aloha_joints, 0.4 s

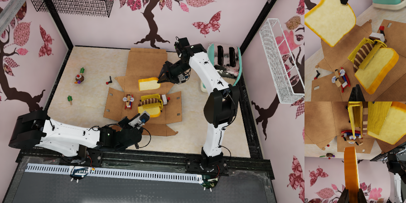R joints 21 112 108 -73 -43 101, 340 -52 212, -10 69 -72, -97 -23 -9, 12. L joints -82 72 31 1 -58 -2, 177 40 149, 90 -29 -33, -44 -73 -53, 0. Camera -184 -35 915, 50 1 -87, 6 -100 2
[-1.427, 1.255, 0.540, 0.014, -1.020, -0.031, 0.00, 0.360, 1.951, 1.880, -1.281, -0.750, 1.756, 0.13]

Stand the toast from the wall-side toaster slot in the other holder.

[-1.427, 1.255, 0.540, 0.014, -1.020, -0.031, 0.00, 0.369, 1.995, 1.841, -1.268, -0.800, 1.749, 0.07]
